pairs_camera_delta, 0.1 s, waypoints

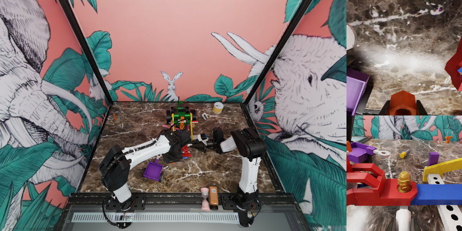R 117 192 914, -99 9 7, -3 -78 62, 16. L -5 255 796, 1 61 79, 99 -13 9, 26. Camera 880, 2 -63 -77

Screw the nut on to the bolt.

R: position x=+0 y=+1 z=+0 rotation rx=+0.5 ry=-0.4 rz=-0.5 grip=-14 | L: position x=+9 y=-49 z=+7 rotation rx=-0.9 ry=-13.9 rz=-16.1 grip=-26
